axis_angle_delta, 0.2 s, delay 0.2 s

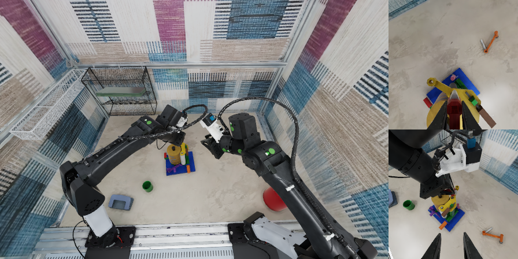R 277 -107 325, 55 63 -55, 75 -66 -1, 26. L 365 3 220, 44 -29 -85, -52 -85 2, 17. Camera -45 -60 794, 62 -1 -78, -3 -100 -1

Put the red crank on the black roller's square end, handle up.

right rotation: 0.76 -0.48 0.45 0.1
left position: -0.1 0.0 -0.6; rotation: 0.71 0.70 0.01 0.8; gripper: 0.0
